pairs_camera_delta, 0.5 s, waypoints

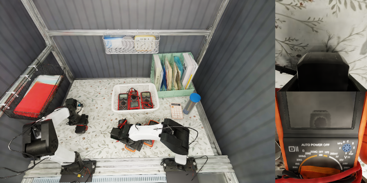R -31 338 816, 9 48 87, 90 33 -28, 86. L -410 230 905, -2 50 87, 100 -4 4, 67. Camera 873, 0 -63 -78

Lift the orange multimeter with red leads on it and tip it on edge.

R: position x=+0 y=+0 z=+0 rotation rx=+0.1 ry=+0.2 rz=+0.4 grip=-52 | L: position x=+0 y=-2 z=-2 rotation rx=+0.2 ry=-0.1 rz=-0.2 grip=+20
